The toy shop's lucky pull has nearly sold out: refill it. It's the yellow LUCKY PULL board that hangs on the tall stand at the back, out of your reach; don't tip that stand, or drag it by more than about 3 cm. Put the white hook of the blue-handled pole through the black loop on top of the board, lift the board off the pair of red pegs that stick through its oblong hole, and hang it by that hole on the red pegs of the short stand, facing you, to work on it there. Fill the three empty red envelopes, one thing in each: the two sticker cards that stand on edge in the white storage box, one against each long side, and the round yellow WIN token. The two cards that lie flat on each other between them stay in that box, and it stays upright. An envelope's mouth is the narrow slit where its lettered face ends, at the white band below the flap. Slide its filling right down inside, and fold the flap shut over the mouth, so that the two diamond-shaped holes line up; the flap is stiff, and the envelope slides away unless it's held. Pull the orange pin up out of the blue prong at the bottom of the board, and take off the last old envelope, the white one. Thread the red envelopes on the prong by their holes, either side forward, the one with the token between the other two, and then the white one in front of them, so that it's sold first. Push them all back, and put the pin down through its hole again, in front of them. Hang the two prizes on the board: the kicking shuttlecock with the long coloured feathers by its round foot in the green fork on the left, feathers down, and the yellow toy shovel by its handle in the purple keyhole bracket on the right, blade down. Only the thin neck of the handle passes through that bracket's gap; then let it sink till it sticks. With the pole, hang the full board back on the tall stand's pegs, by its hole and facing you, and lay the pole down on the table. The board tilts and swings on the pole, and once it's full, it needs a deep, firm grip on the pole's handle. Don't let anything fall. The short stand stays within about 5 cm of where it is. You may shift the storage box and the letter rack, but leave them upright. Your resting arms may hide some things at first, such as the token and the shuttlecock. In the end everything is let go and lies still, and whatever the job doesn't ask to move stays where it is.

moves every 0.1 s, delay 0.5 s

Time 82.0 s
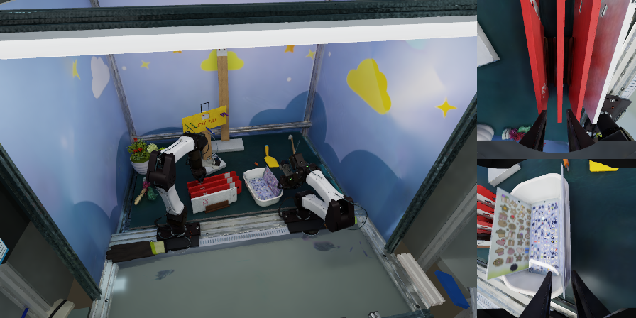C539 R555745496458581540589528536030 L452731494507600502534499406030

L503499512
L504501512
L504503512
L504503511
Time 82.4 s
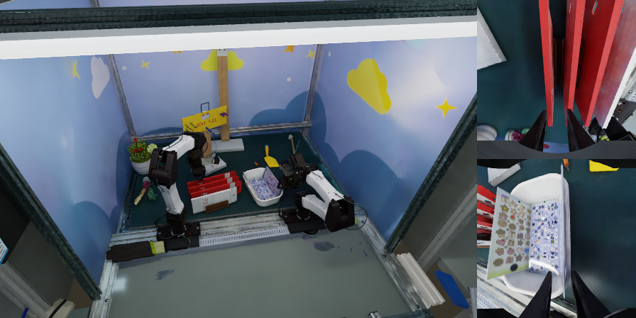C539 R555745496458581540589528536030 L451733499508600503535500406030

L504500509
L503499507
L503498506
L503498505
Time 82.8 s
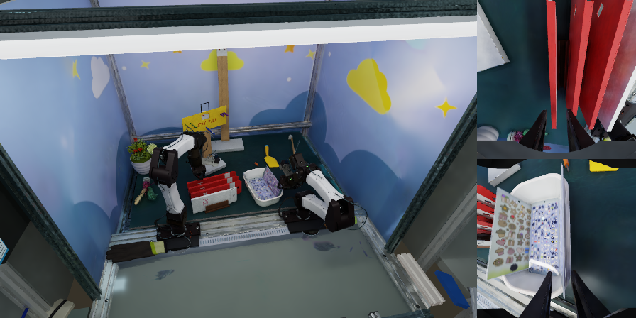C539 R555745496458581540589528536030 L451734501508600504535501406030

L503498505
L503499504
L502499502
L502499501
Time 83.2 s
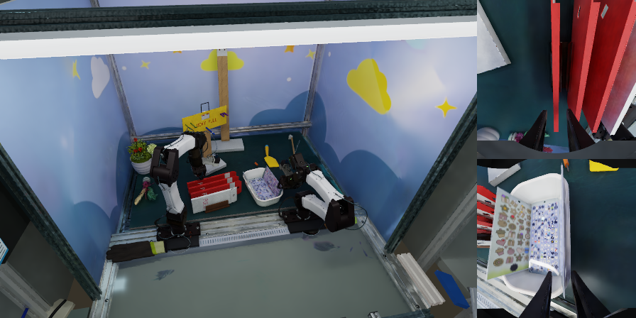C539 R555745496458581540589528536030 L451734502508600504535501406030

hold
hold
hold
hold
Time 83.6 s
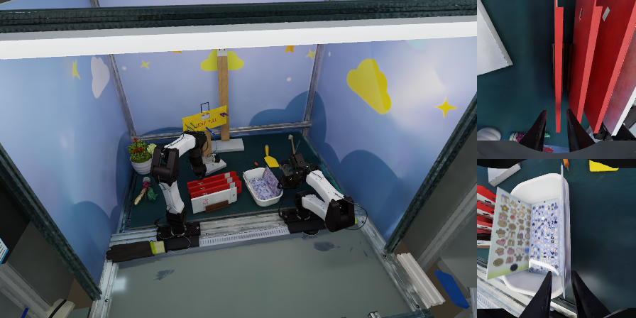C539 R555745496458581540589528536030 L452734503508600505534502406030

hold
hold
R500500500500500500470 L504507501500499498500
R500500500500500500470 L508512502500498497500
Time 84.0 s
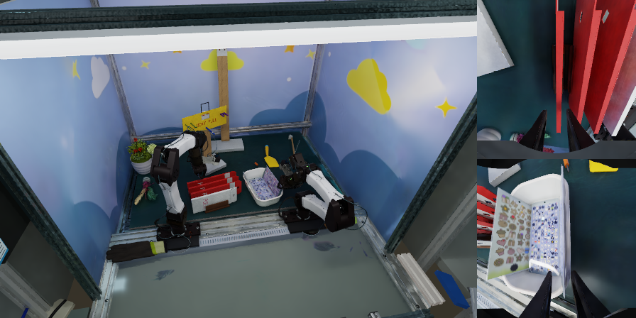C539 R555745496458581540589528536030 L452734504509599505534502406030

R500500500500500500488 L507513502500498498500
L506517498
L504517497
L503517496
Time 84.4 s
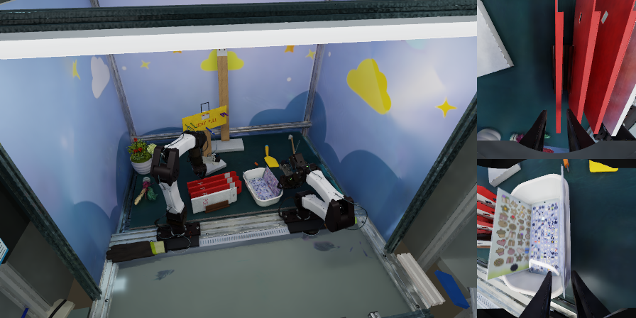C539 R555745496458581541589528536021 L452734504510599505534502406030

L503514496
L502513496
L501513495498500501500
L500514494497500501500
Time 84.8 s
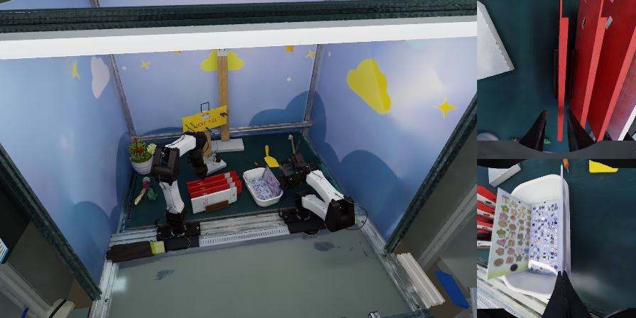C539 R555744496458581541589528536001 L453736505512599506535502407030

L499514494497500502500
L500512494
L500509495
L500507495
